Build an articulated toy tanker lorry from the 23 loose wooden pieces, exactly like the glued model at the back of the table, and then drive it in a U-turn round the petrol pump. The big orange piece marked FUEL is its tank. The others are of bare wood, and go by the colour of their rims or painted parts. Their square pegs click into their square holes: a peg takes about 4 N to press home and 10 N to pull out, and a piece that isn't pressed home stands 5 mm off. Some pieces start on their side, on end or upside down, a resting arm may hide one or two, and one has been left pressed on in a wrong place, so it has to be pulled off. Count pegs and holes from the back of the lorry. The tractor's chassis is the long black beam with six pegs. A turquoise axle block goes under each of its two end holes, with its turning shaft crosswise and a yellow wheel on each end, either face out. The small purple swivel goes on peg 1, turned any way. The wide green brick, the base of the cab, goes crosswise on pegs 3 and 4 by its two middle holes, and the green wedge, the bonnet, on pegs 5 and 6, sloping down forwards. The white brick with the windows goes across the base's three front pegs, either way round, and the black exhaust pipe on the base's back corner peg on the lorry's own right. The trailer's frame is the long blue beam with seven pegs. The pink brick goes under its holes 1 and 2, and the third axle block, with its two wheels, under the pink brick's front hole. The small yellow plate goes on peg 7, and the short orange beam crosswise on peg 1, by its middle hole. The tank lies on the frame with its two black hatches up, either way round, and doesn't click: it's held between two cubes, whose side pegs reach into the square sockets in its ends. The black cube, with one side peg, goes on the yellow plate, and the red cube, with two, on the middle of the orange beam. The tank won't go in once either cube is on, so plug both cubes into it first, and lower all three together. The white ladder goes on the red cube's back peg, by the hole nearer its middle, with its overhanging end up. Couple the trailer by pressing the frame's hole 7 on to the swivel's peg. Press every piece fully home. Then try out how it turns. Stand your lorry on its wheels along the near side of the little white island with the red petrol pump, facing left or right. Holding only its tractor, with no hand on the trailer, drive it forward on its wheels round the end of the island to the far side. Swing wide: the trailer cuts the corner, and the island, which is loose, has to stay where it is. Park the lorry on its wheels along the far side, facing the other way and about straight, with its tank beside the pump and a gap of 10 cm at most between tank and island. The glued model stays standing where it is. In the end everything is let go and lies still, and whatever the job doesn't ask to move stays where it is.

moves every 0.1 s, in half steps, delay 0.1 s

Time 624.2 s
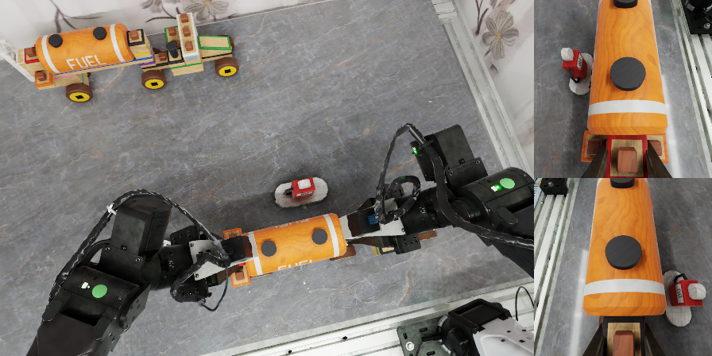C574 R534659274429569487479497598031 L489658264570570514520500402031

R502512500495502495490 L497514503
R502508500 L497514503
R502506500 L498512502
R502504500 L498514500
